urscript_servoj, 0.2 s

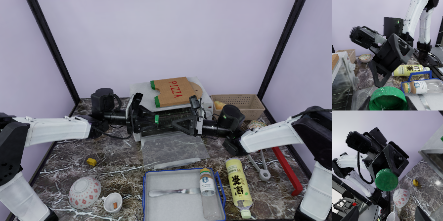R joints 42 104 49 63 -44 55, 283 -10 232, 10 99 10, 65 1 -76, 63. L joints -29 96 57 28 65 12, 292 62 241, -8 -99 -7, -100 8 -1, 38. Camera -159 22 684, 75 0 -66, -2 -100 -2
servoj([0.7341, 1.8199, 0.8561, 1.0920, -0.7678, 0.9532]) # right
rq_move(87) # right
servoj([-0.5138, 1.6714, 0.9930, 0.4900, 1.1292, 0.2014]) # left
rq_move(153) # left

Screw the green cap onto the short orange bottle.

servoj([0.7475, 1.8404, 0.8811, 1.0783, -0.7507, 0.9499]) # right
rq_move(86) # right
servoj([-0.5115, 1.6696, 0.9892, 0.4847, 1.1243, 0.2051]) # left
rq_move(255) # left
